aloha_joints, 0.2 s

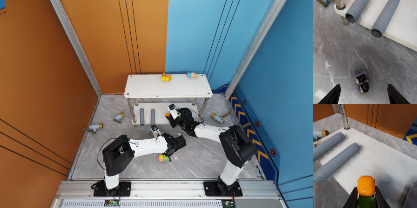R joints 31 102 55 18 -7 -5, 415 -27 126, 68 55 -48, 64 -77 2, 27. L joints -64 106 73 -55 -46 -93, 255 57 98, 65 31 -70, 47 -88 5, 72. Camera -124 53 893, 65 1 -76, 0 -100 -1
[-1.114, 1.858, 1.271, -0.967, -0.799, -1.630, 0.76, 0.549, 1.779, 0.966, 0.322, -0.119, -0.082, 0.29]

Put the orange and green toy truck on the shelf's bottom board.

[-1.144, 1.942, 1.380, -1.167, -0.781, -1.786, 0.75, 0.480, 1.919, 1.162, 0.224, -0.292, -0.172, 0.00]
